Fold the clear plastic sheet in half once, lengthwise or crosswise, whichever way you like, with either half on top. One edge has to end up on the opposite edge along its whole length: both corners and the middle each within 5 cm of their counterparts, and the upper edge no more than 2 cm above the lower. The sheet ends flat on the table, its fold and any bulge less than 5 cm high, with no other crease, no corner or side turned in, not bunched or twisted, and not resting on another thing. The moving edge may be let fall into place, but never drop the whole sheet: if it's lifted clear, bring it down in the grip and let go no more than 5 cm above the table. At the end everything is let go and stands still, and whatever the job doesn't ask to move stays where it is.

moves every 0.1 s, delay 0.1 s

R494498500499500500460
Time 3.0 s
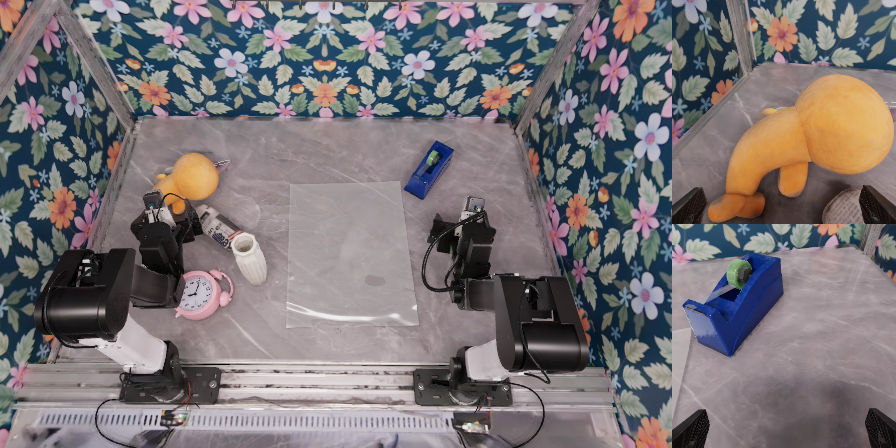C560 R574715377511542590599505485095 L401709381471524593596505529094

R488497499497499500460
R472492499493498501465
R459484500491498502484
R444479500487498503492
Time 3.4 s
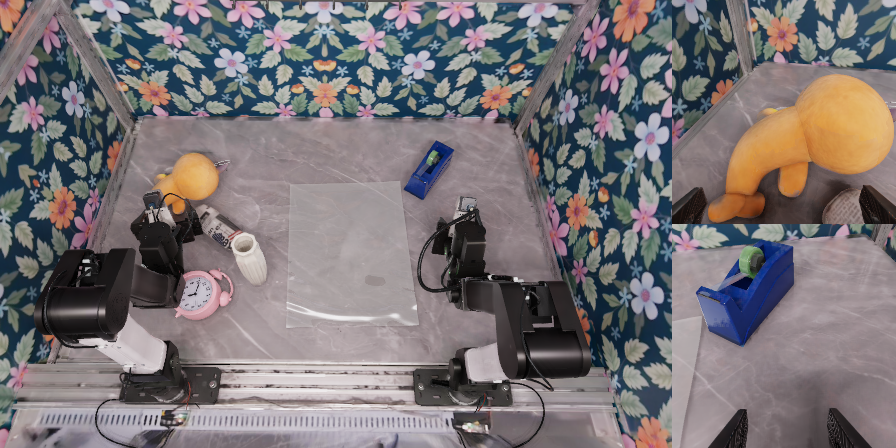C560 R568715376508546589599504489044 L401709381471524593596505529094

R438484495482499503500
R436494490477500502500
R438500486474501501500
R441509485473501500500
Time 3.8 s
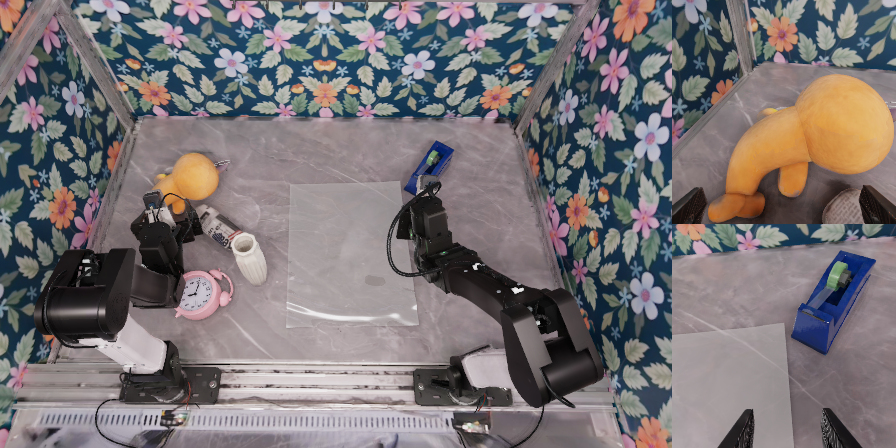C560 R543704379497555583600508498040 L401709381471524593596505529094

R442515484472501499500
R442520483473501499500
R441520484474500499500
R439524484475500500500
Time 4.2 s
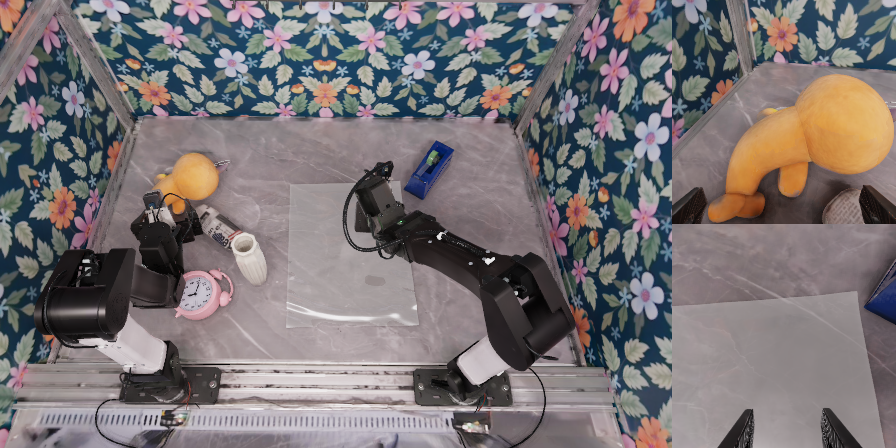C560 R519706378491573568599510501040 L401709381471524593596505529094

R438527485475499500500
R437532484475498501500
R437534483476497501500
R442534483477497501500
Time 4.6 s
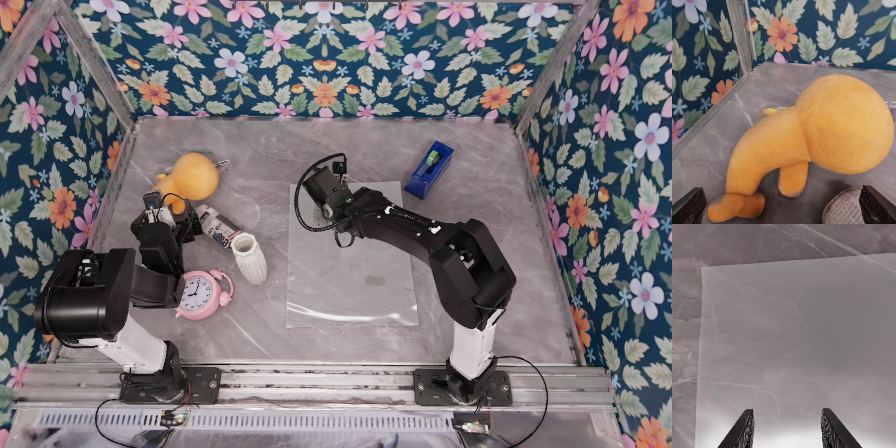C560 R496713377488586550599513503040 L401709381471524593596505529094

R447532483479497501500
R457527484482497500500
R466523484484498500500
R478517486487498499500
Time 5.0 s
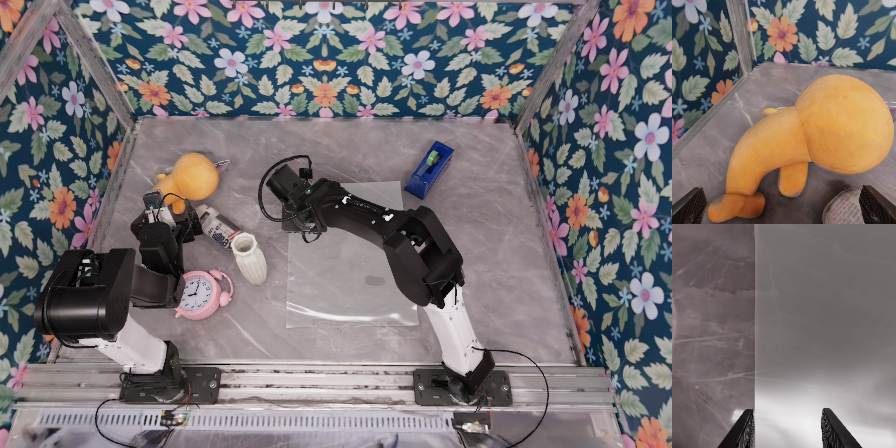C560 R478723376483592534599516505040 L401709381471524593596505529094

R486512487490499499500
R494508488493500498500
R498506490495500498500
R499505491496500498500
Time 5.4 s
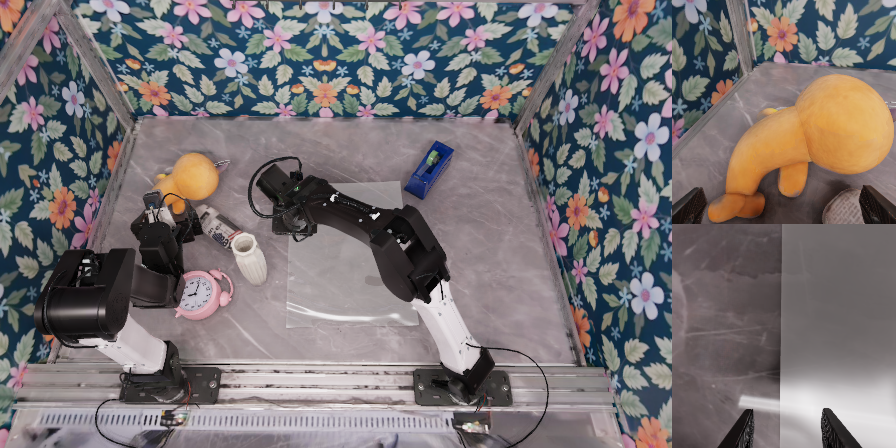C560 R473725375482594527598518504040 L401709381471524593596505529094

R499505493496500498500
R499504493497500498500
R499504494497500498500
R499505494497500498500
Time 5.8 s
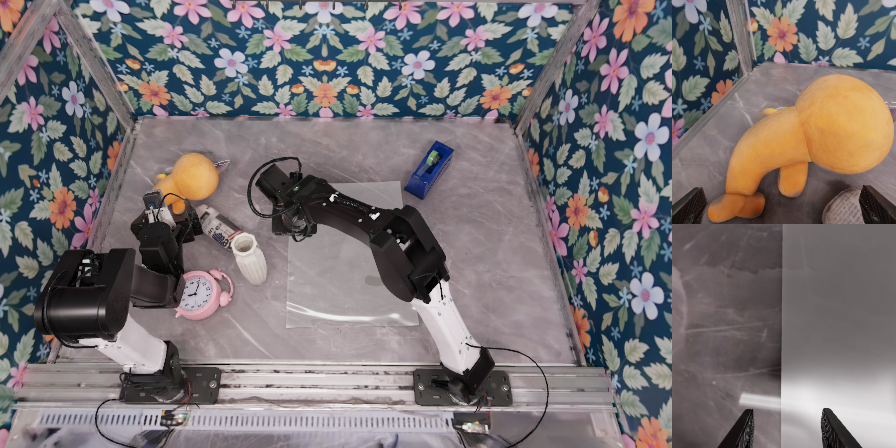C560 R473725374482595526598518504040 L401709381471524593596505529094

R499505494497499498500
R499505494498499498500
R499505494498500498500
R500505494498500498500
R500505494498500498500
R500505494498500498500
R500505494498500498500
R500505494498500498500
R500505494498499498500
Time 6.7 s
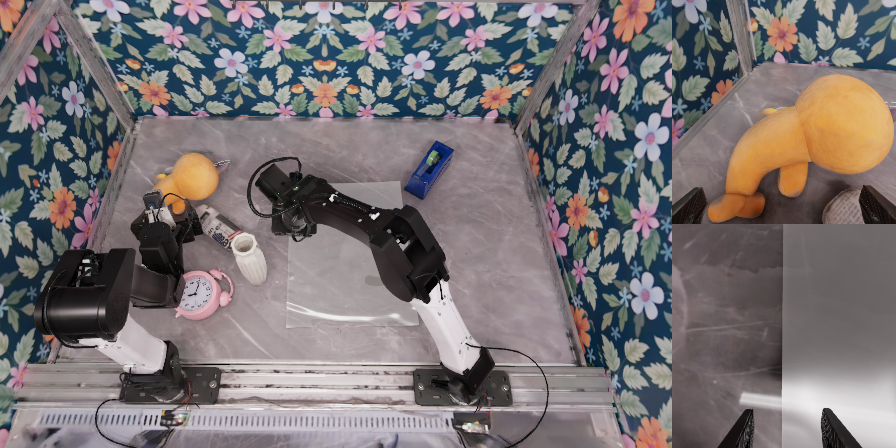C560 R473725374482595526598518504040 L401709381471524593596505529094

R500504496
R500503498
hold
hold
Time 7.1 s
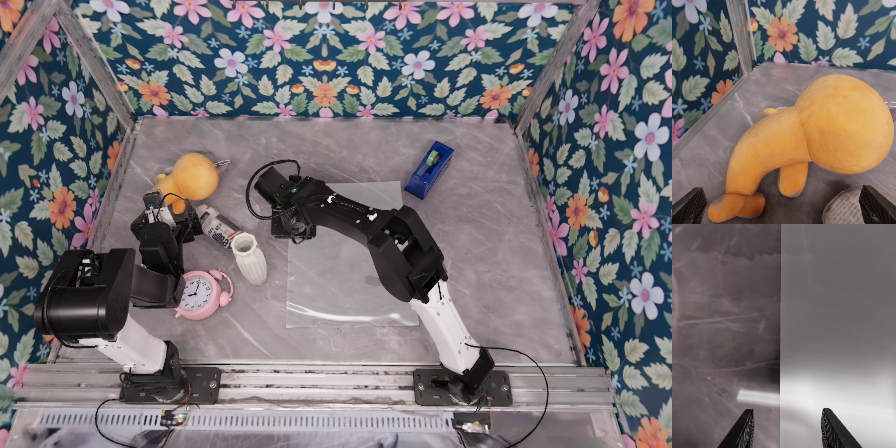C560 R473727373483596524599517504040 L401709381471524593596505529094

hold
R498502500
R497505500
R496506500
R495507501
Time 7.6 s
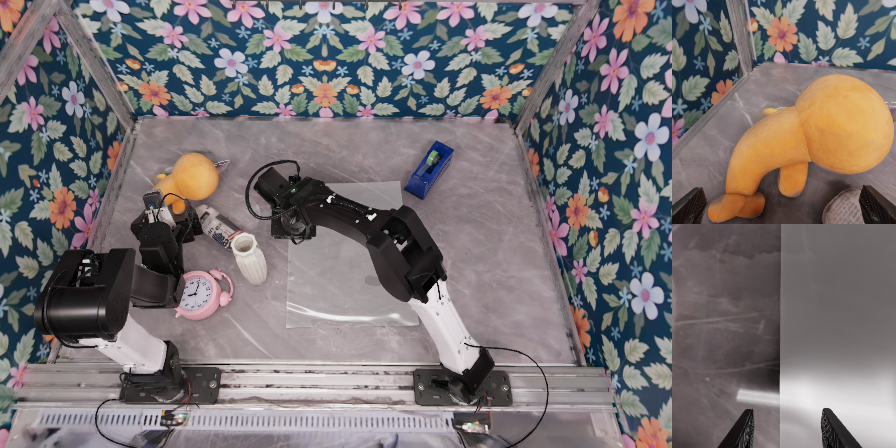C560 R473728373483596524599516504040 L401709381471524593596505529094

R494506502
R494505502
R493505503
R493505503
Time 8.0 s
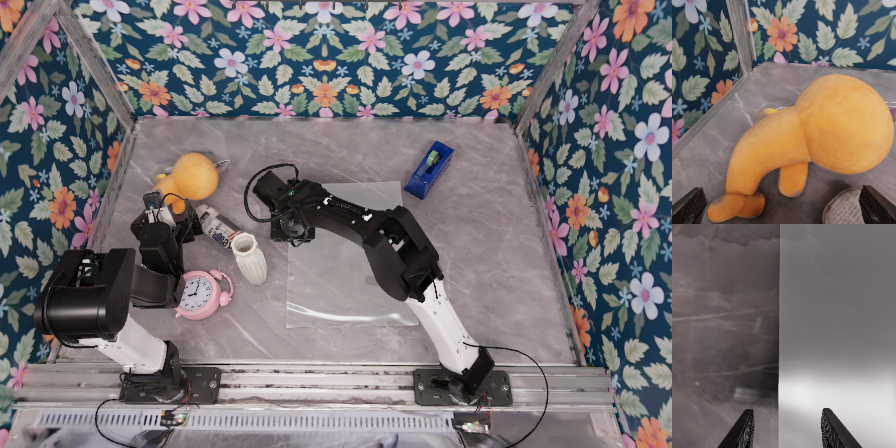C560 R473730372485596522599515504040 L401709381471524593596505529094

R493505504
R493507503
R493509503
R500500500500500500500
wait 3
R500502500500500500495
R500504500500500500495
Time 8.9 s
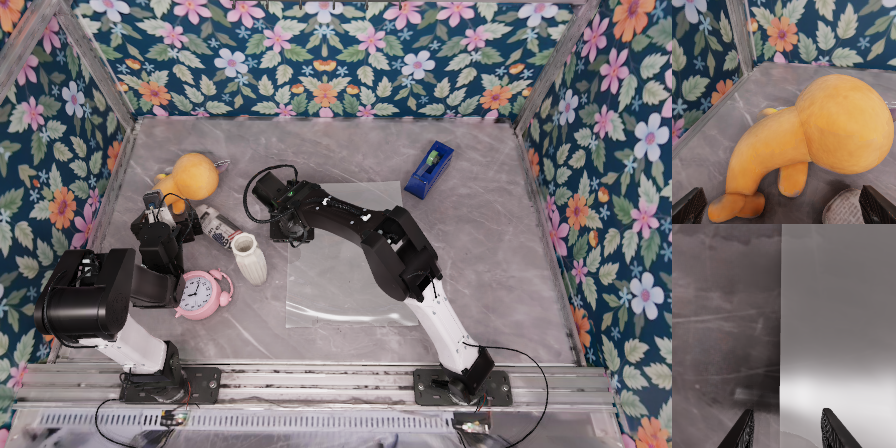C560 R472731372485596522599515504039 L401709381471524593596505529094

R499505500500500500494
R499506500500500500494
R499507500500500500494
R499508500500500500494
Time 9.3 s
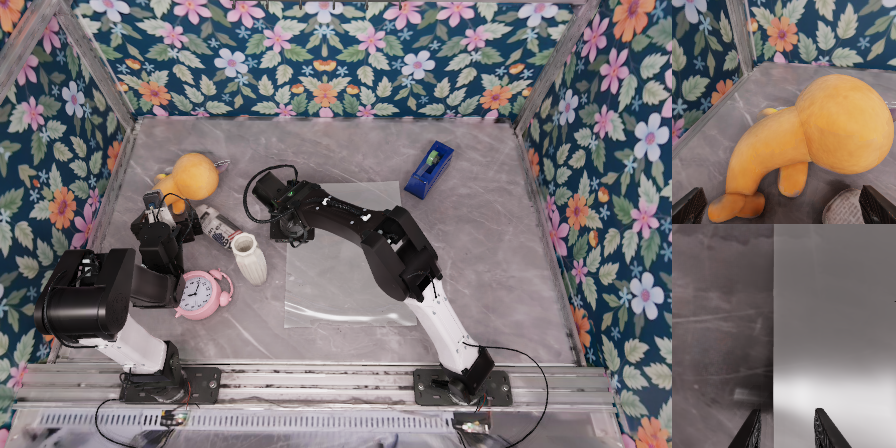C560 R472731372485596523599515504031 L401709381471524593596505529094

R499508500500500500494
R499508500500500500494
R499507500500500500494
R499507500500500500494
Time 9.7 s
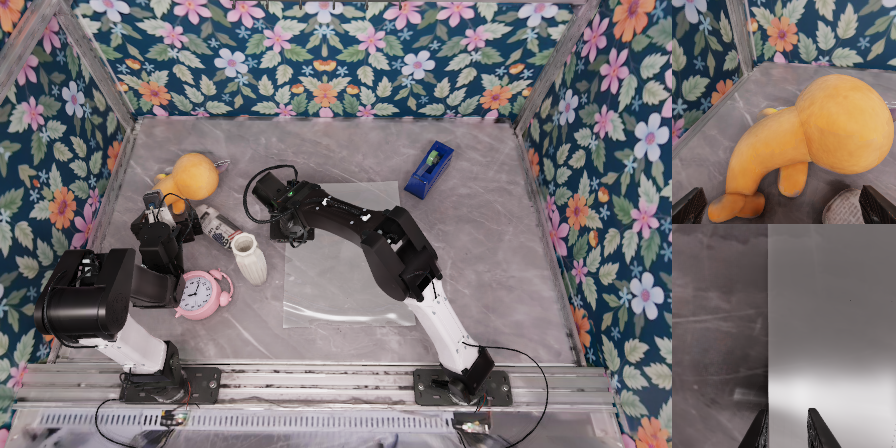C560 R472731372485596523599515504023 L401709381471524593596505529094

R500507500500500500494
R501507500500500500494
R502506500500500500494
R503506500499500499494
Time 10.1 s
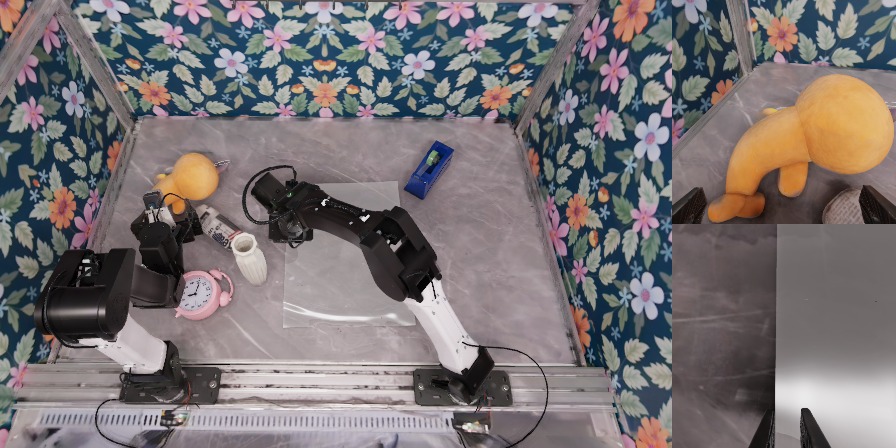C560 R471731372484596523599516505014 L401709381471524593596505529094

R504499500499500499495
R505492500499501498495
R507478500499501498495
R507465500500501499495
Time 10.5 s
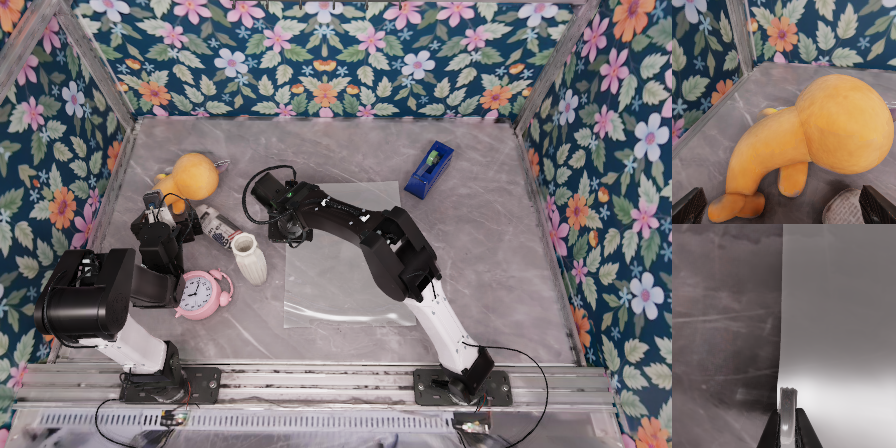C560 R471731372483596522599516505009 L401709381471524593596505529094

R510448501500501500495
R514433501500501501507
R522418501501501503500
R531409501501500504500
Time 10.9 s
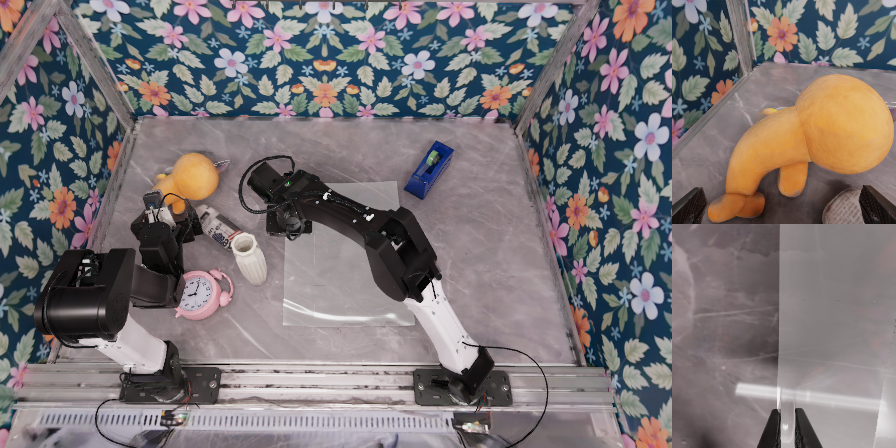C560 R471721372484597521599515505009 L401709381471524593596505529094

R545412501501500506500
R555419502500500507500
R567437500499499507500
R573454498499498508500
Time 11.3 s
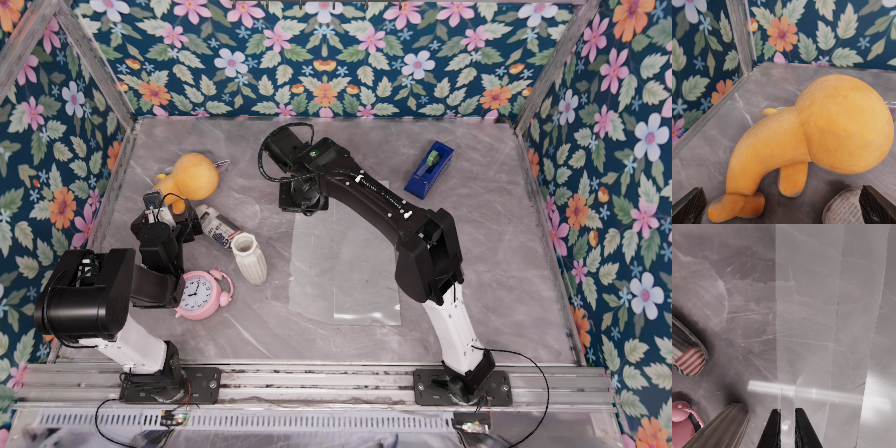C560 R482697374478595523598522502009 L401709381471524593596505529094

R576476496499497509500
R573488498500496511500
R566499501502495513500
R559506505505494515500
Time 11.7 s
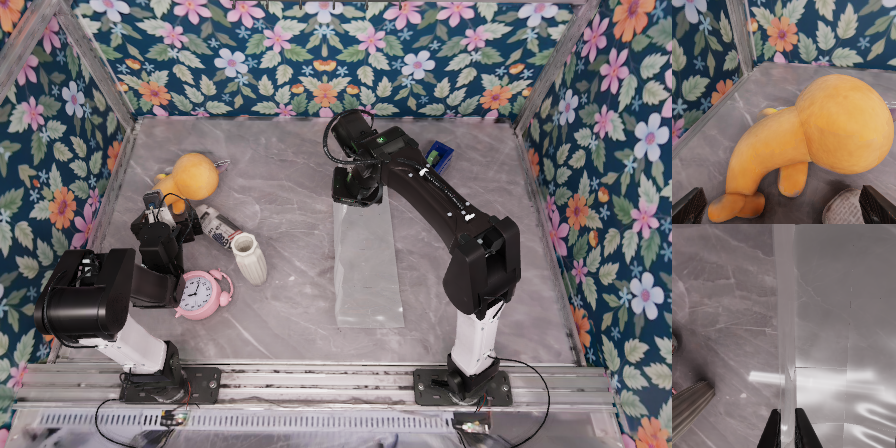C560 R509693373474595519596527497009 L401709381471524593596505529094

R553515506506494515500
R549521507507493515500
R542525508509493513500
R537527508510493512500
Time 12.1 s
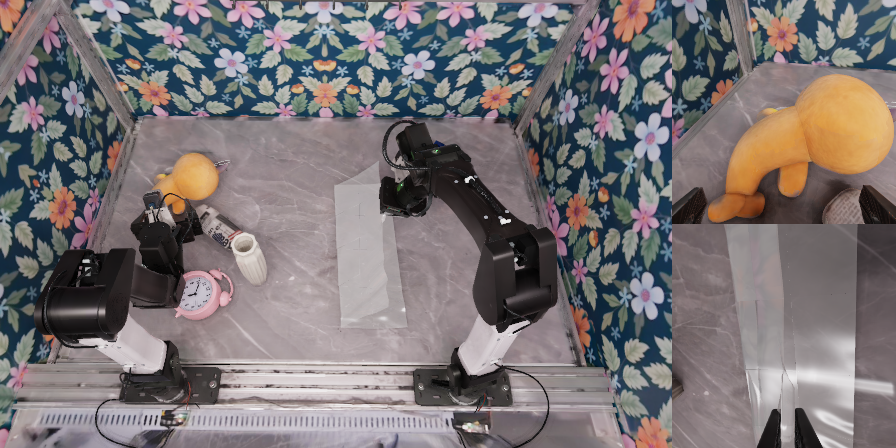C560 R530704373464592515593537494009 L401709381471524593596505529094

R527524508511493511500
R520521510511493510500
R512517510510494508500
R509518509509495506500
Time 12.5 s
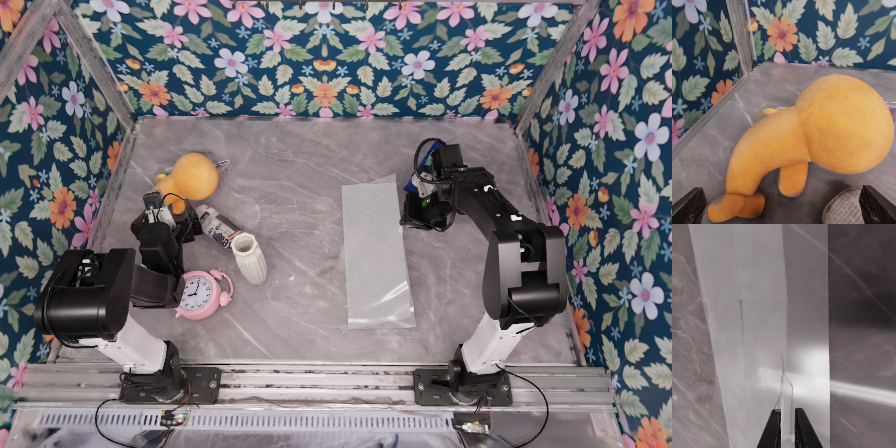C560 R541715373457589517590544496009 L401709381471524593596505529094

R505515506507496505500
R503509504505496504500
R501502505505497503500
R501498503504498503500
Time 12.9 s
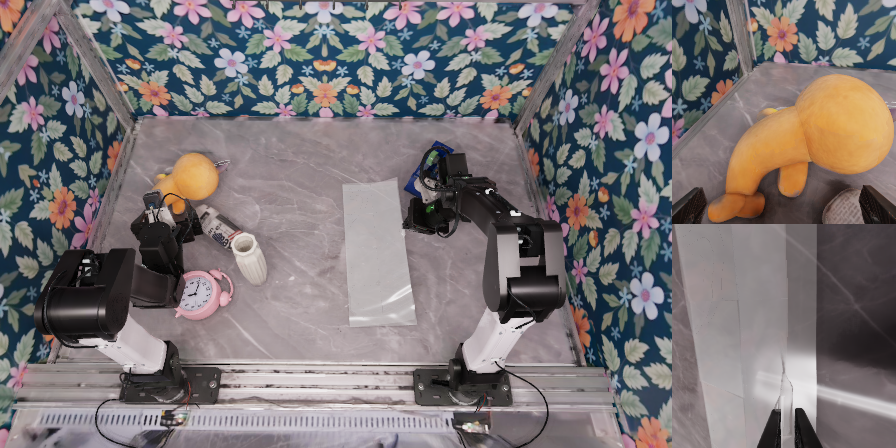C560 R543721374454587519588547500009 L401709381471524593596505529094

R501497502504498503500
R501497500503498503500
R501498499502499502500
R501498499
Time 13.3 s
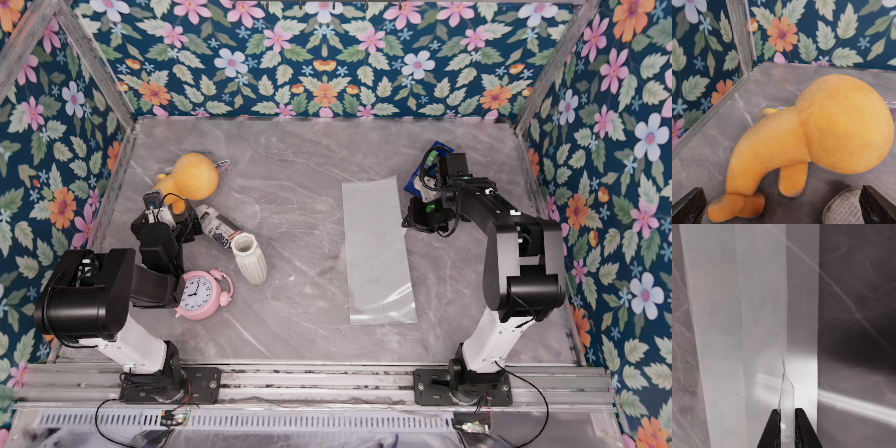C560 R543721375454586520588547502009 L401709381471524593596505529094

R502498499
R501498499
R501498499
R502498499
R502498499
R502498499
R502498499
R501498499
R501498498
R500497499
R500497500
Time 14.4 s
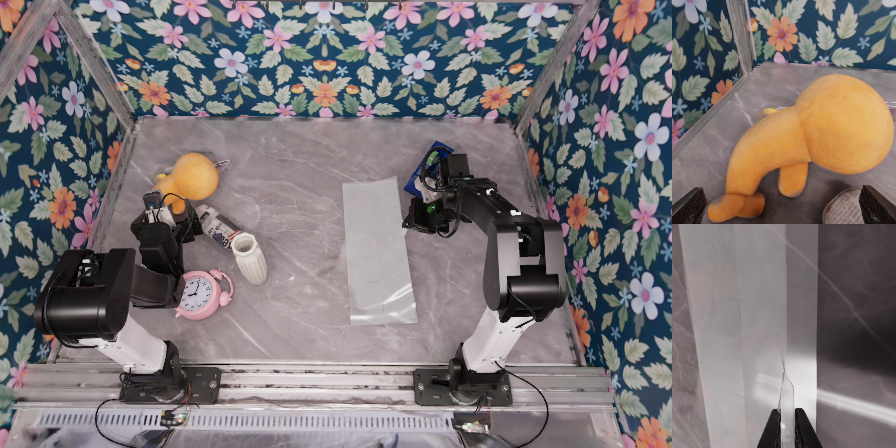C560 R543721375453586520588548501009 L401709381471524593596505529094

R500496500
R500496500
R500497500
R500496500
R500496500
R500497500
R500497500
R500496500
R500497500502499501532
R500496500502499501532
R500497500502499501518
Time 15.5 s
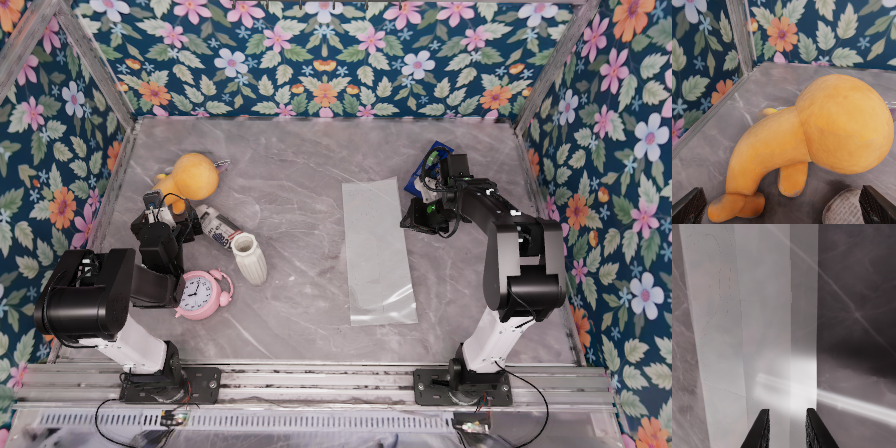C560 R543721375453586520588548502031 L401709381471524593596505529094

R500496500
R500496499
R500496499
R506489500501499500500
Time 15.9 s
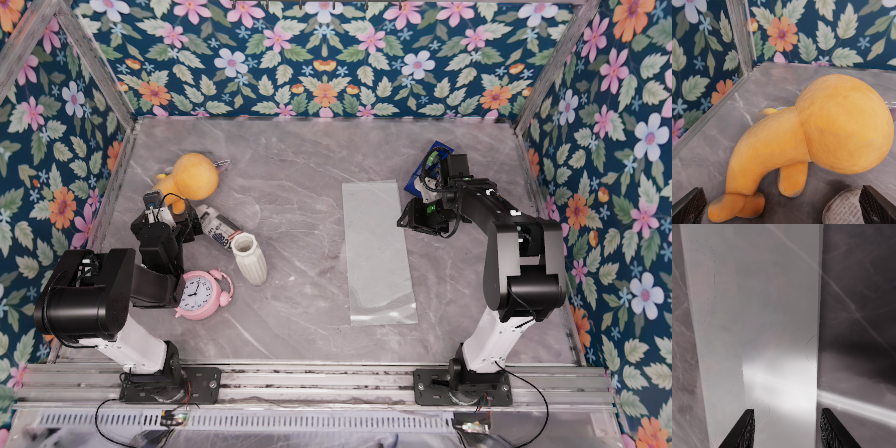C560 R543721375453586520588548502040 L401709381471524593596505529094

R513482501501499498500
R520469501502500496500
R523458502503499494500
R522451500503499492500
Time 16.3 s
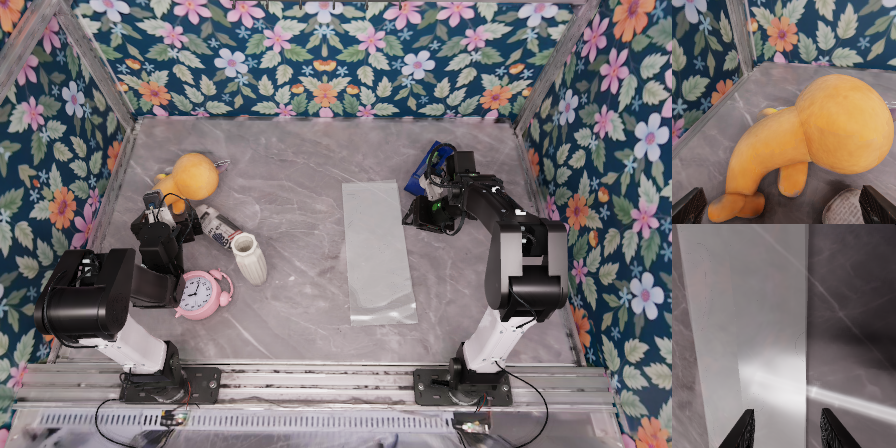C560 R547718375454587520588547502040 L401709381471524593596505529094

R520446498502499490500
R516454495501499491500
R513464491499499492500
R510479489498500495500
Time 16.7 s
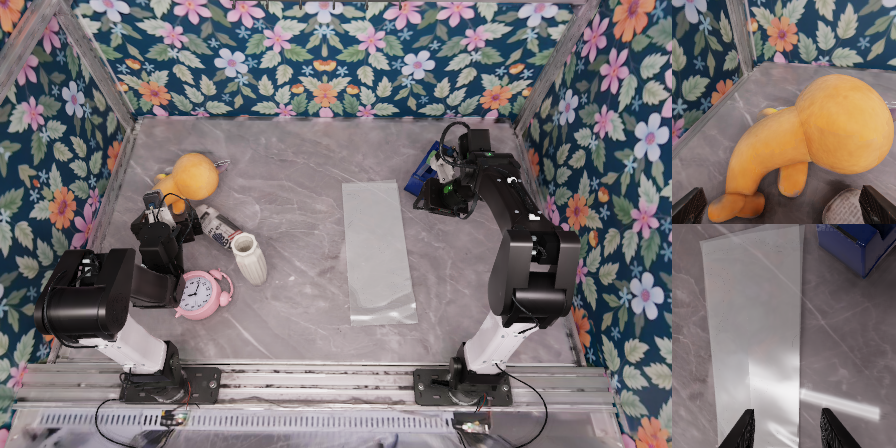C560 R551705378459589523591541504040 L401709381471524593596505529094

R508486490498500496500
R506489493
R505488496502500497500
R504488499503500498500
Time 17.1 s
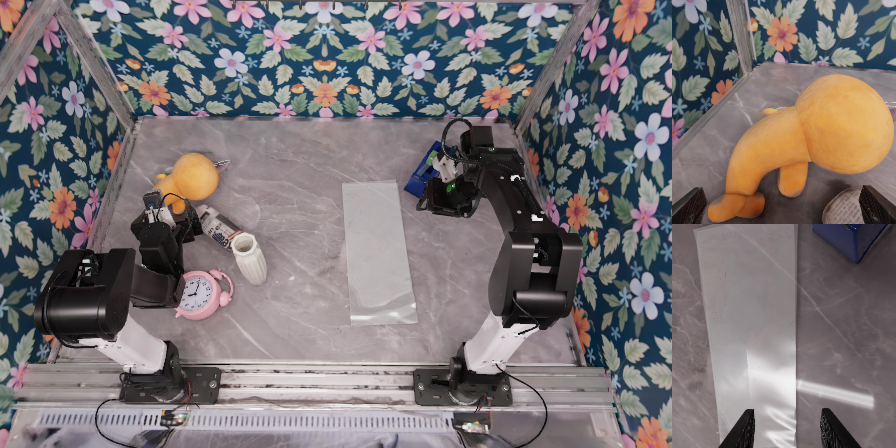C560 R552704376461590519592539503040 L401709381471524593596505529094

R504487499503500498500
R504488499503500498500
R504487499503500498500
R504487500503500498500
R504487500503500498500
R504487500503500498500
R504487500503500498500
R504487500503500498500
R503488500503500499500
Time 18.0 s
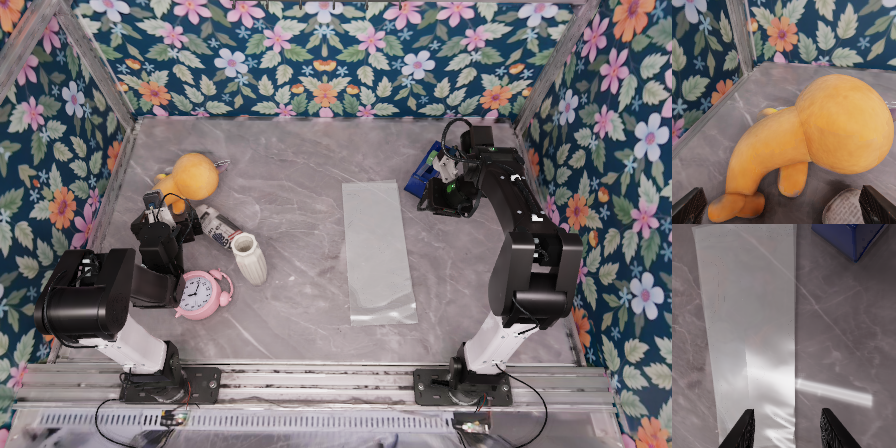C560 R553703376462591519592538503040 L401709381471524593596505529094

R502491500
R501496499
hold
hold
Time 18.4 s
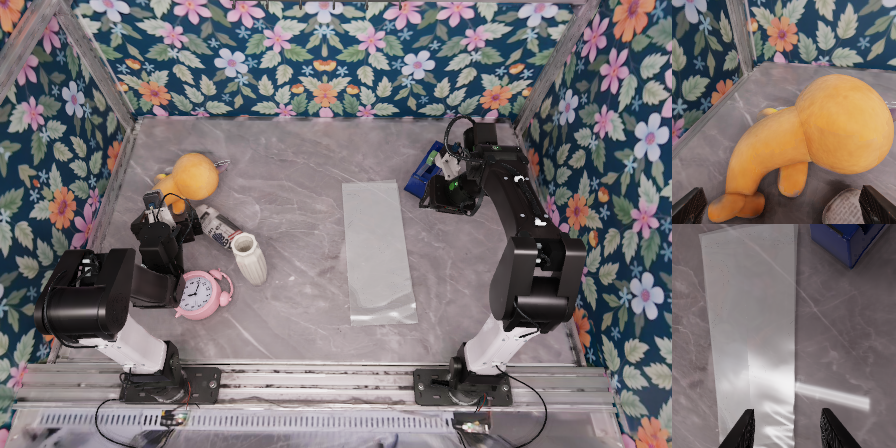C560 R553701376463590521593537504040 L401709381471524593596505529094

hold
hold
hold
hold
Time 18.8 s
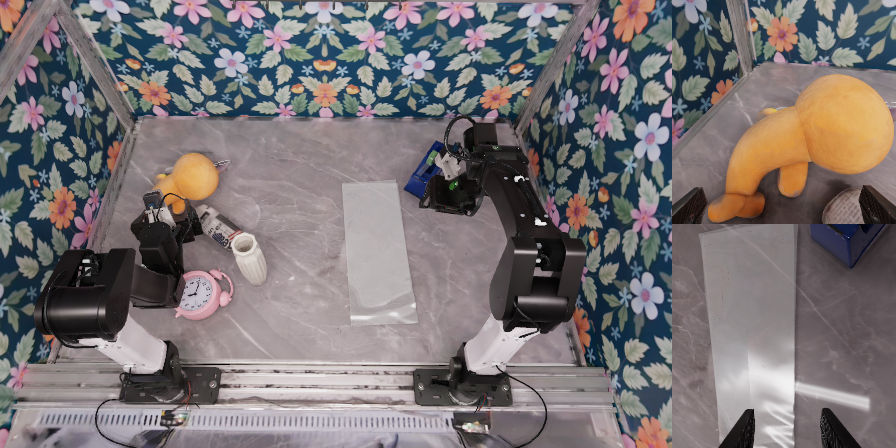C560 R553701376463590521593537504040 L401709381471524593596505529094

hold
hold
hold
hold
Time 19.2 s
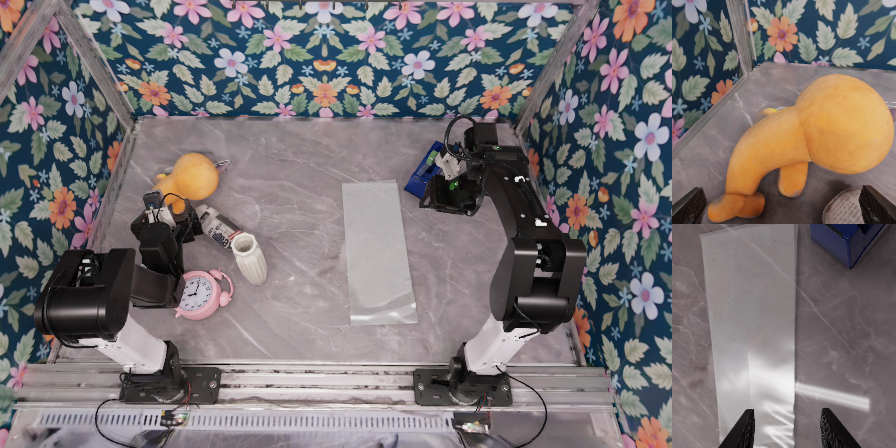C560 R553700376463590521593537504040 L401709381471524593596505529094

hold
hold
hold
hold
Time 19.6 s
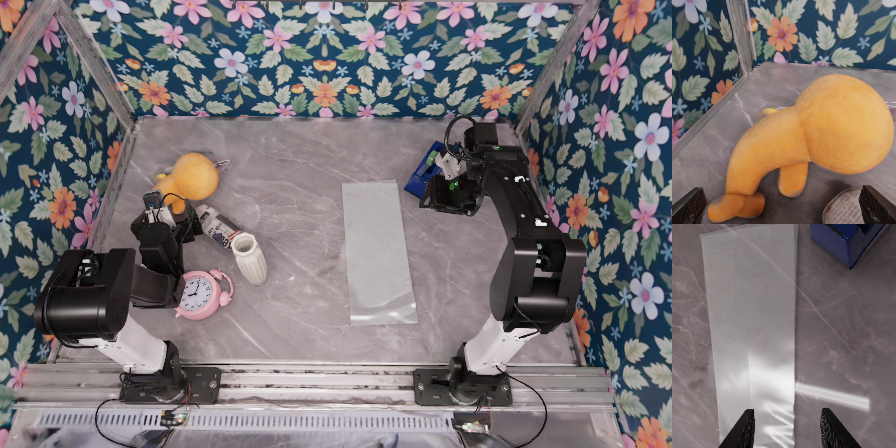C560 R553700376463590521593537504040 L401709381471524593596505529094

done
